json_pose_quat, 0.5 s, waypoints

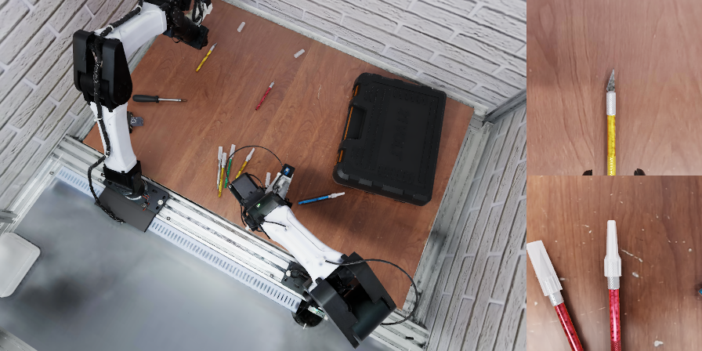R 163 -87 58, 40 -2 -91, -1 -100 2, 27. L 511 365 86, 43 -2 -90, -2 -100 1, 22. Camera 11 -130 908, 23 12 -97, 47 -88 0
{"right": {"position": [0.163, -0.087, 0.058], "rotation": [0.009, 0.978, -0.003, 0.206], "gripper": 0.027}, "left": {"position": [0.511, 0.365, 0.086], "rotation": [0.009, 0.975, -0.008, 0.222], "gripper": 0.022}}

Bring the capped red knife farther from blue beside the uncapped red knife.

{"right": {"position": [0.163, -0.089, 0.057], "rotation": [0.013, 0.978, -0.003, 0.208], "gripper": 0.028}, "left": {"position": [0.505, 0.368, 0.086], "rotation": [0.004, 0.978, 0.000, 0.210]}}
